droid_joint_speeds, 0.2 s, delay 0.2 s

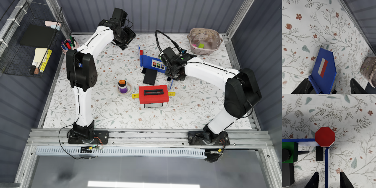R joints 38 93 67 -46 28 54, 327 -153 112, 51 -19 -84, -36 -93 -1, 29. L joints -19 121 113 -46 9 -61, 511 102 161, 49 -32 -81, 48 -68 56, 60. Camera -196 23 840, 47 2 -88, 1 -100 -1

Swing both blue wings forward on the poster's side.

[0.00, 0.00, 0.00, 0.01, 0.00, 0.00, 0.67, 0.00, 0.00, -0.03, 0.01, 0.00, 0.01, 0.34]
